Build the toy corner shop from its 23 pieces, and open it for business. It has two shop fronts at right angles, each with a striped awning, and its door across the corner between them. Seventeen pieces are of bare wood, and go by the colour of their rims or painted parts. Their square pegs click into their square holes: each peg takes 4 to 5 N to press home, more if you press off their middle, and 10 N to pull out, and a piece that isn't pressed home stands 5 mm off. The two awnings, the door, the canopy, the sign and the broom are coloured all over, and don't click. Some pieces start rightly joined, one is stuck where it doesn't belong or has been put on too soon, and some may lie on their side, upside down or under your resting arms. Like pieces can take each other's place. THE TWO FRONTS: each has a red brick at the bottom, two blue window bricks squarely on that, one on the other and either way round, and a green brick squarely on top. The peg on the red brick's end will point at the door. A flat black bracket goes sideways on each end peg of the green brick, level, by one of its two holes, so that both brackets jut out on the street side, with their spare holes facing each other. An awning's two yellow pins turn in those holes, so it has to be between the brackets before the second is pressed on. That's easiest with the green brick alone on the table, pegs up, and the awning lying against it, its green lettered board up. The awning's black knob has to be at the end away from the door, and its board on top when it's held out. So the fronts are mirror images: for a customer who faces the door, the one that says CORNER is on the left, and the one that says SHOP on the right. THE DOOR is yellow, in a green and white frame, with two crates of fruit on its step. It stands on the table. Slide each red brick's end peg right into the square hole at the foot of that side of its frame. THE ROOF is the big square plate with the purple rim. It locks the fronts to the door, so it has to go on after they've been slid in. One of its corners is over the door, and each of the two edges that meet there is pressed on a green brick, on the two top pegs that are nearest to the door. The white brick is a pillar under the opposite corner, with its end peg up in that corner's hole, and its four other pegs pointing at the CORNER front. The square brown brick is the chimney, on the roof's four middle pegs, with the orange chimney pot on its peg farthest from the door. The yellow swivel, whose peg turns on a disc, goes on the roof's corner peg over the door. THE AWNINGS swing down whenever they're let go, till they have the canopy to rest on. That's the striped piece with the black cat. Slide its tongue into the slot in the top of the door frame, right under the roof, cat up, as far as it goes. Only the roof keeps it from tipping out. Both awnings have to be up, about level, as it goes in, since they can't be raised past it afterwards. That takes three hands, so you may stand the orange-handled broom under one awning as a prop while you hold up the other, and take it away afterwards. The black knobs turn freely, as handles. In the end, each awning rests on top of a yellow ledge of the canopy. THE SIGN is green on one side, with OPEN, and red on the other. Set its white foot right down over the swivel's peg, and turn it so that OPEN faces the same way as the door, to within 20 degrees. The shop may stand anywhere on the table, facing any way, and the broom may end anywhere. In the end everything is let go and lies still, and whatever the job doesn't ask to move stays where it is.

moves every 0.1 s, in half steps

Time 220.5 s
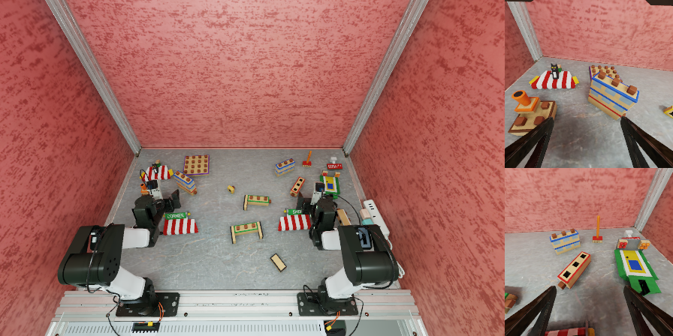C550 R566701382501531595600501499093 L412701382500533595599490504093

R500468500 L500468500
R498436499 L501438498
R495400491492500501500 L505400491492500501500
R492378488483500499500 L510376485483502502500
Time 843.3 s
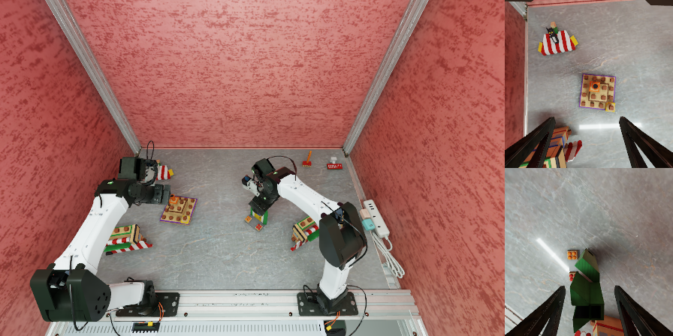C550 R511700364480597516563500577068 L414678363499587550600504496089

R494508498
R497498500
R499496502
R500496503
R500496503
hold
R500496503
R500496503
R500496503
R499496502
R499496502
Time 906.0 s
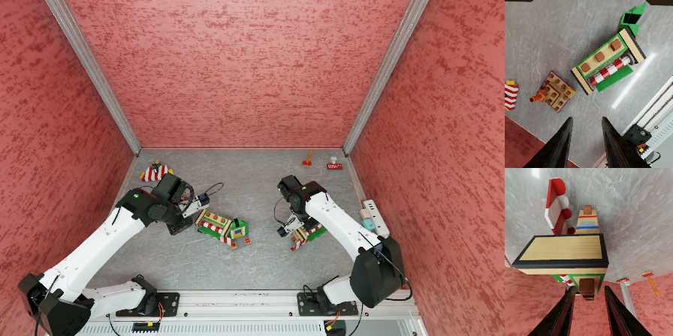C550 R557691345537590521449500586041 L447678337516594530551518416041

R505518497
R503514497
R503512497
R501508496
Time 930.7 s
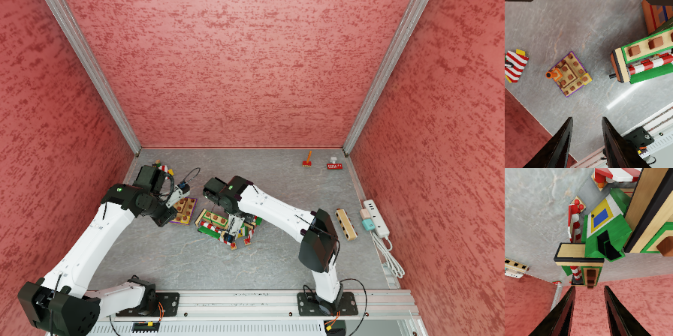C550 R498685350519591537408503540040 L431678343509594532571517432041

R492484494502506504500
R490484497503504505500
R493486502503504505500
R496492505503504503500
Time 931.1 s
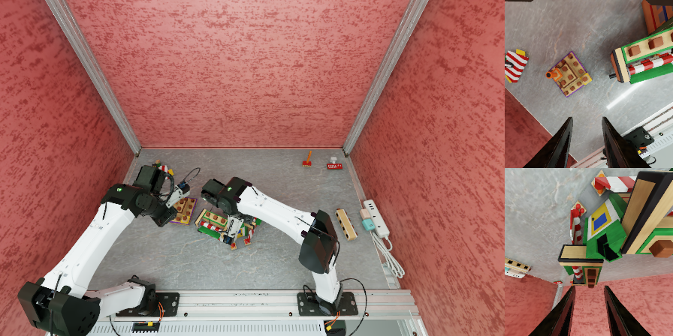C550 R497684349519591537408503540040 L431678343509594532571517432041

R496492507503504503500
R496494507
R495494509503504503500
R495492509503504503500
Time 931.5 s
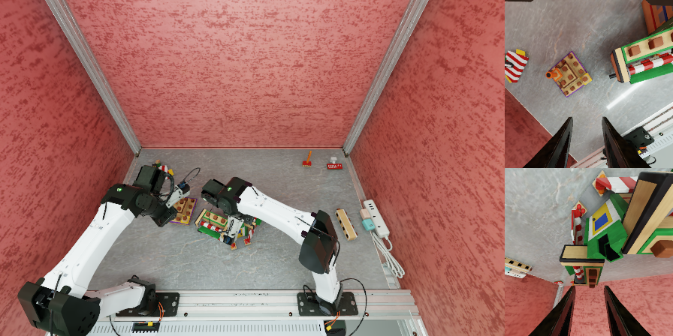C550 R497684348519591537409503541040 L431678343509594532571517432041

R495494509
R494494511
R494496511
R494496511
R494496511
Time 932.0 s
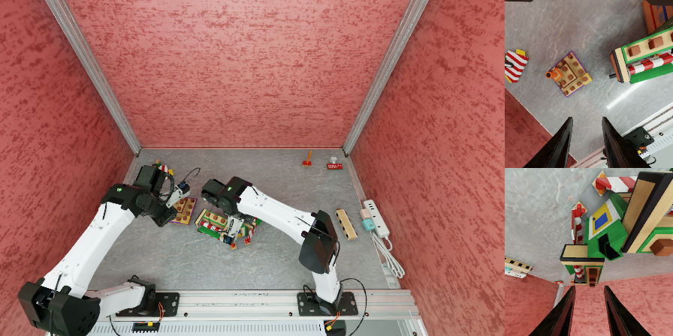C550 R497683348519591537409503541040 L431678343509594532571517432041

R494496511
R495498509
R496502507
R496502507
R496502507
R496502507
R496502507
R496502507
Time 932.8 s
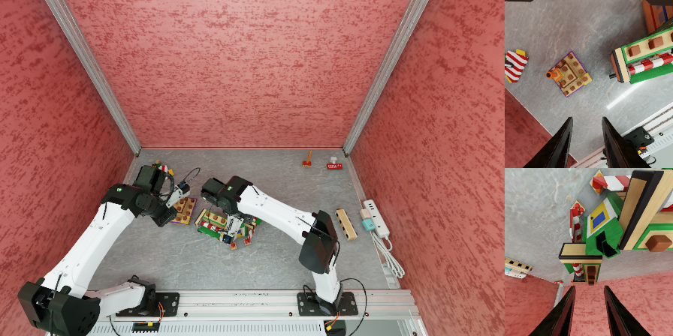C550 R497682349518591538409501541040 L431678343509594532571517432041

R496504507
R498504506
R498504506
R515502520501512506500
R533500533501522508500
R554498545498536514500
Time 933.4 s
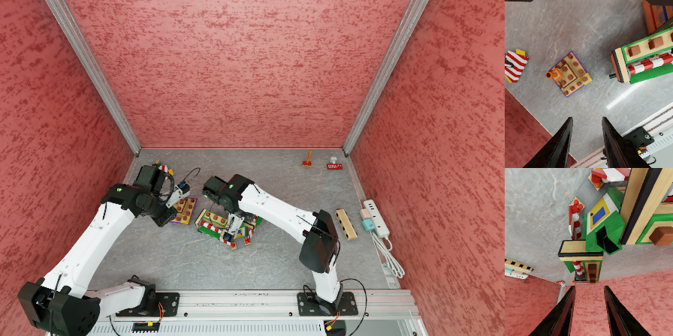C550 R499682351519591537411500546040 L431678343509594532571517432041

R571498552497544519500
R574500549498548522505
R570504540496548523505
R566508537496548523505
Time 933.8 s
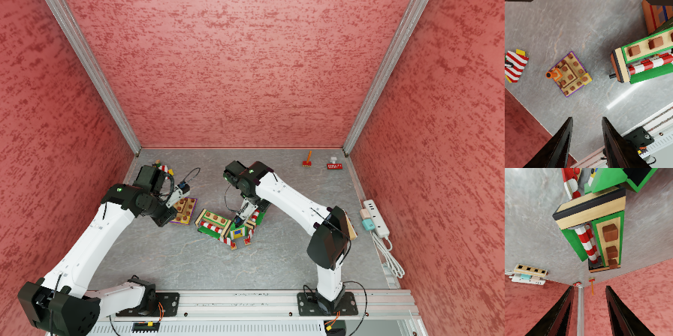C550 R513681359522592532426494567044 L431678343509594532571517432041

R567512535495548525500
R567514532497550526500
R569514529498550524500
R568514525500550526500
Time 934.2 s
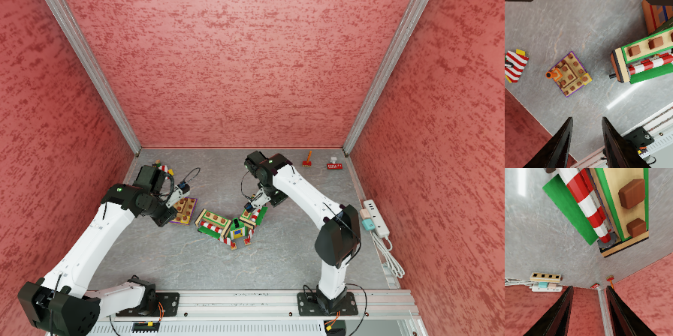C550 R527682364521594525447490584046 L431678343509594532571517432041

R566514524500550526500
R566514521501550527506
R566514521502550525506
R564514517502548525505
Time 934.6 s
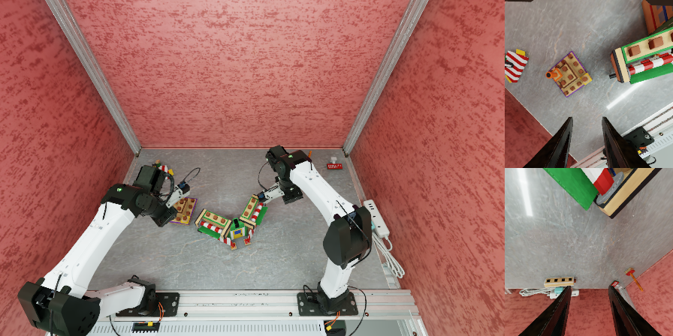C550 R540683367519596520472486595052 L431678343509594532571517432041

R564516517502548525500
R564516514502550525500
R565518510505550525500
R565518507505550525500
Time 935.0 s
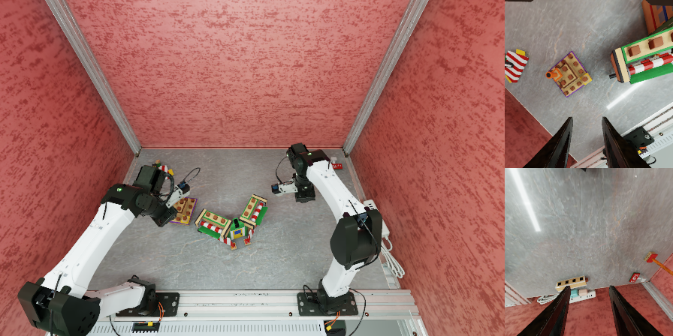C550 R554685368516598515499485599053 L431678343509594532571517432041

R561518504505550525500
R560516506508550525505
R560518503508550525505
R560520500508550525500
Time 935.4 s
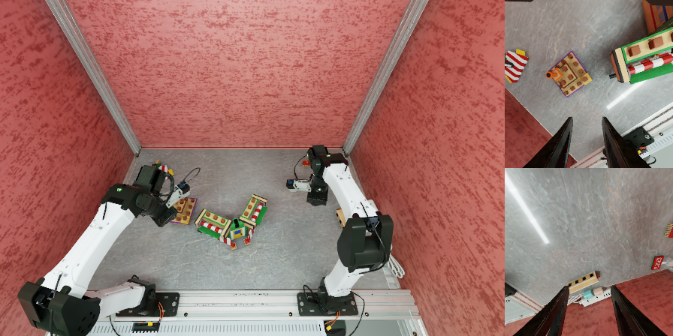C550 R566687366512599513526485595058 L431678343509594532571517432041

R560518500508550525500
R558520496509548523500
R556522495511548525500
R555522491511548525500
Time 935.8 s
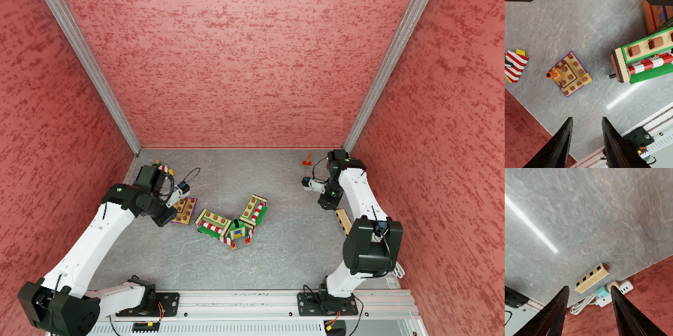C550 R578690363507599512551486585058 L431678343509594532571517432041

R555520494512550523500
R553522492512550523500
R552522491515550523500
R551524488515550523500
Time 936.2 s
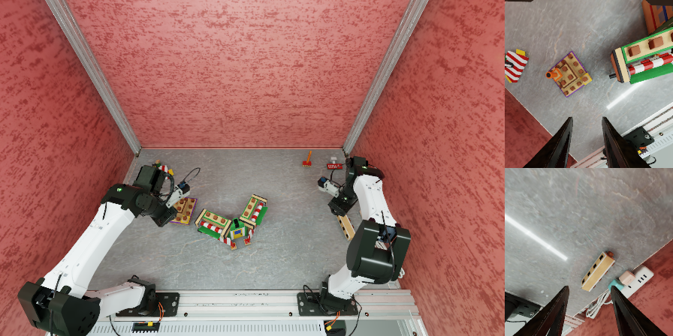C550 R588693358502599513573490568058 L431678343509594532571517432041

R550524487515550523500
R548526486516550521500
R548530486516550521500
R545532483516548521500
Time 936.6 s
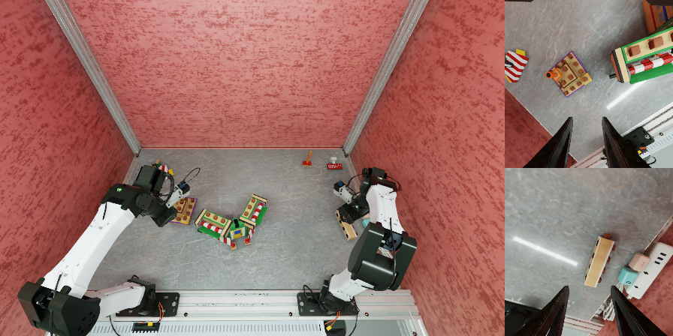C550 R597698352498599515589495545058 L431678343509594532571517432041

R541532488517546520500
R528524497517532514500
R519524505517526511500
R515524510515522510500
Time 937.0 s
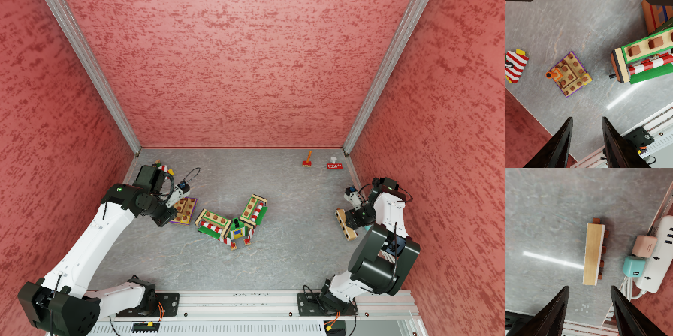C550 R602702348496598518596498528058 L431678343509594532571517432041

R515526507515520510500
R515524507514518509500
R508522512512512507500
R503520518512506505500
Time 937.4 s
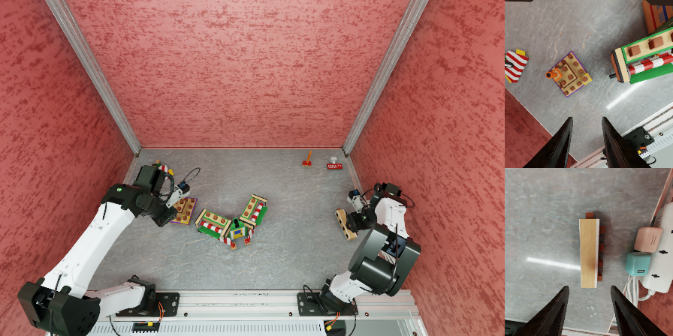C550 R604706347496598520598500521058 L431678343509594532571517432041

R502520520512504505500
R500524518509502505500
R500526518509502505500
R499524517508502506500
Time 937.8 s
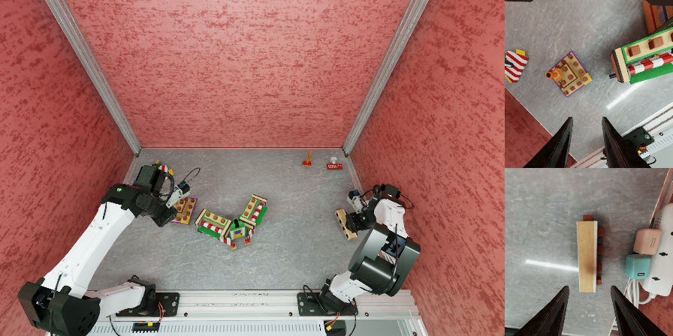C550 R604707347497597522598499520058 L431678343509594532571517432041

R498520514508502506500
R498518514506502508500
R497518513505502507500
R497516510505502507500
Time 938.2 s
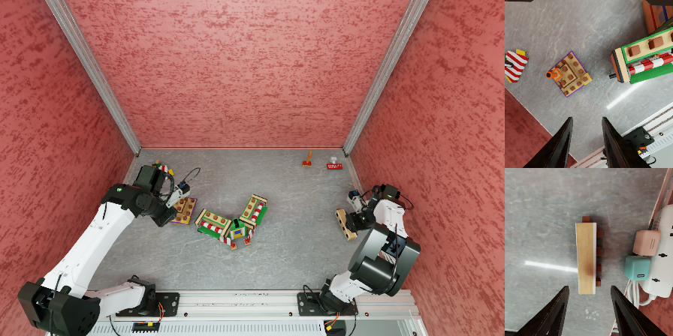C550 R605707348497597523598498520058 L431678343509594532571517432041

R497518510505502507500
R498518509505502507500
R498516509505502507500
R497516510505500507500
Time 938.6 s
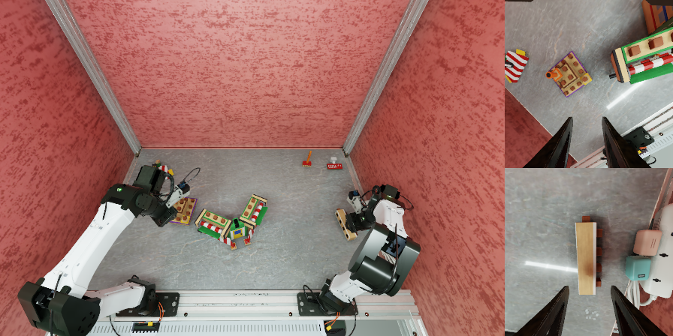C550 R605708348497597523598498519058 L431678343509594532571517432041

R497514510505500507500
R497514510505500507500
R497514510505500507500
R497514510505500507500
R497514510505500507500
R498514509503500505500
R499512504
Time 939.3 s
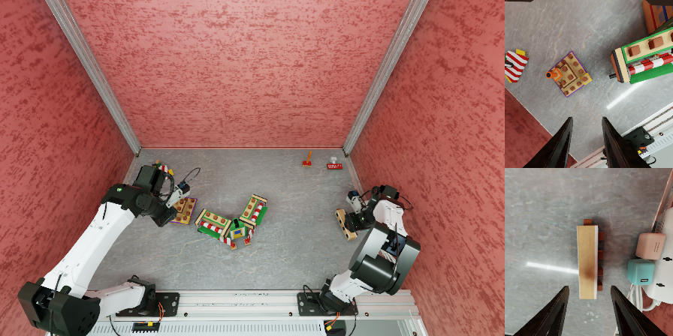C550 R604709349495597524598500520058 L431678343509594532571517432041

R500506503
hold
hold
hold
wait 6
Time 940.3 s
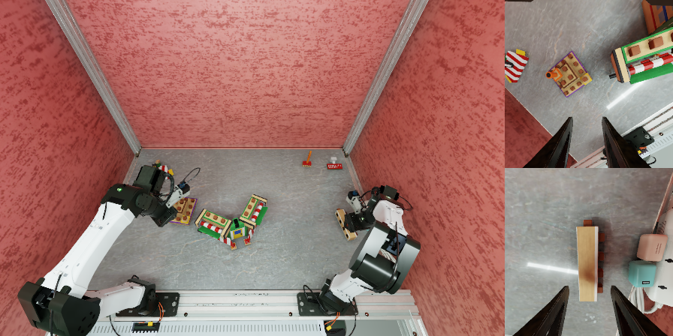C550 R604709349494597525598501520058 L431678343509594532571517432041

hold
R503516503
R503532505500502500500
R502530504
R502528507
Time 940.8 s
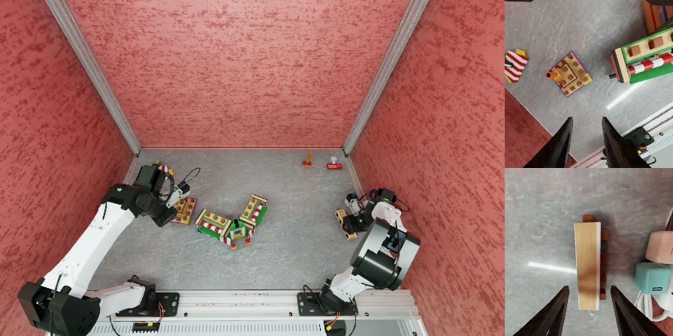C550 R604714349493597524598502519058 L431678343509594532571517432041

R505520512
R505518512
R502518510
R501514511
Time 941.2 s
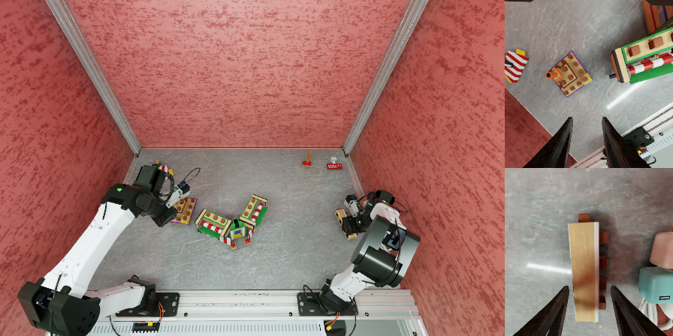C550 R604717350494597524598502518058 L431678343509594532571517432041

R501514511
R499514510
R497516510
R495512509
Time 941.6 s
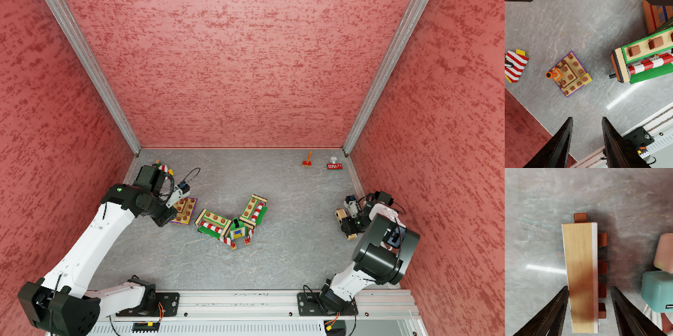C550 R605720350494597525598502517058 L431678343509594532571517432041

R496506507
R499502507
R498500506
R498500506
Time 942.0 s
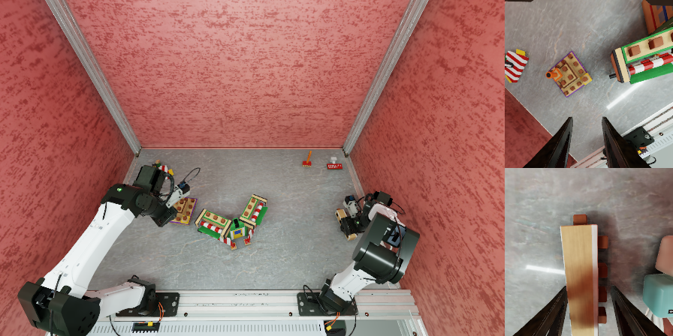C550 R605721351494597525598501517058 L431678343509594532571517432041

R497500503
R497500503
R497500503
R497500503
R497498503
R497500503
R497498503
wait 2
R497498503498498499471
R497498503500498500471
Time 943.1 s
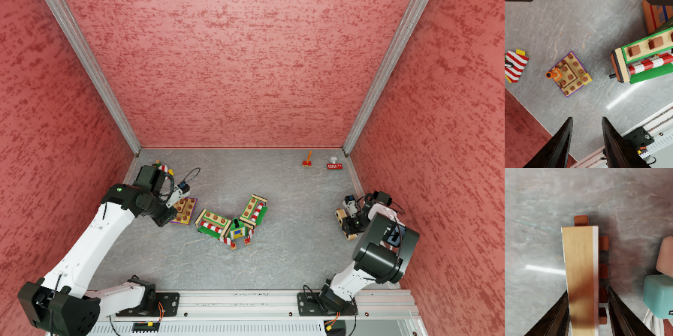C550 R604721351494597525598501518044 L431678343509594532571517432041

R499498502500498500484
R502498501498500499487
R502498501498500499487
R502498501498500499487
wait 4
R502468501
R502438501
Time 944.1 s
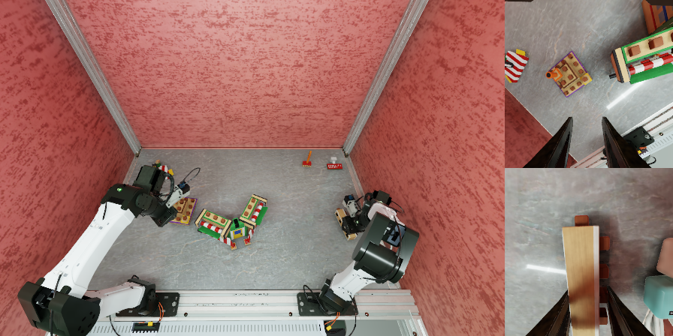C550 R604720351494597524598502518043 L431678343509594532571517432041

R503440503
R484432513508492499490
R463428519512486502490
R449422527513480503490
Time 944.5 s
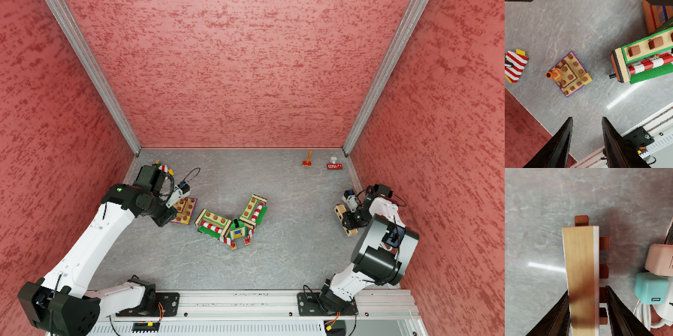C550 R601712353492597524598502522043 L431678343509594532571517432041

R438420534519476505490
R429424535522474508490
R422430534522472511490
R444444524516478508490
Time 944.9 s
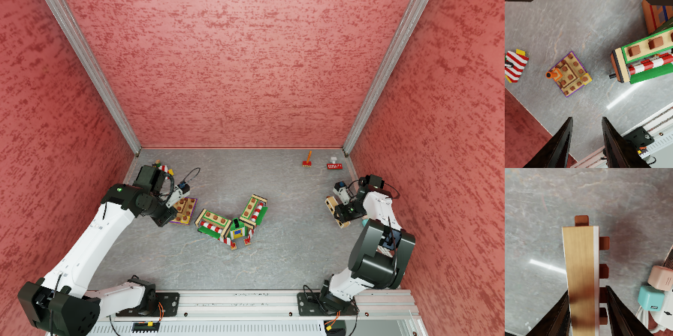C550 R591705358486595528594504534043 L431678343509594532571517432041

R442444522519478508490
R435440522521476509490
R420434524524470509490
R411426525527466512490
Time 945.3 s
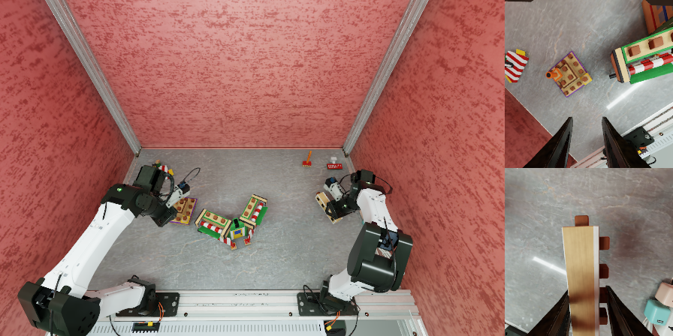C550 R581700361479593529589506545043 L431678343509594532571517432041

R413426524525466513490
R415426518525468513490
R413428511524468515490 L513496500502504494500
R410428505524468515490 L527492499502510488500
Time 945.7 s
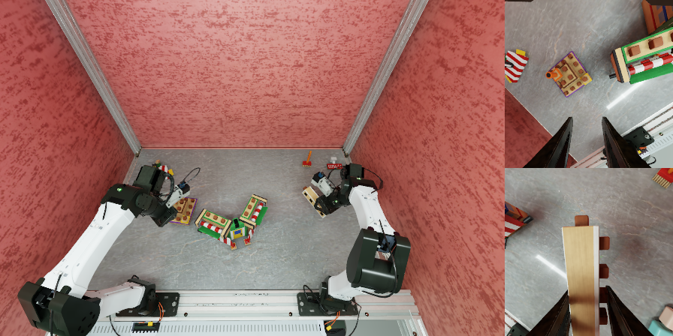C550 R568694364469590531581507559043 L432678343509594532571516432041

R411426501524466518490 L538486501501516483500
R410426498524466518490 L550478500504522477513
R411424494524466518490 L558470502506524471513
R411426488524466518490 L564468501506528468508
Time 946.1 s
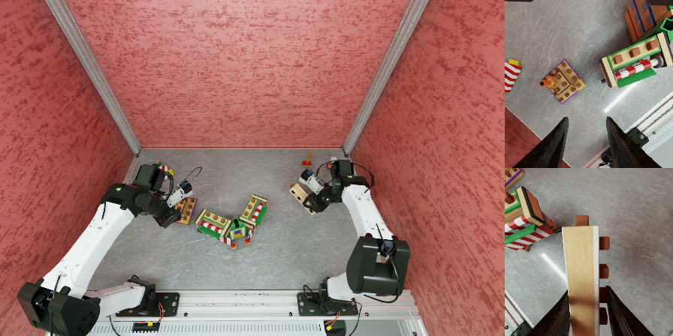C550 R555688363459586531570508571043 L437676343520593531567510427053

R412424484523466519490 L568464499507530467508
R413422480523466519490 L569460498507530467507
R415424476523466519490 L569458498507530467500
R415424471522466521490 L569454495507532467507
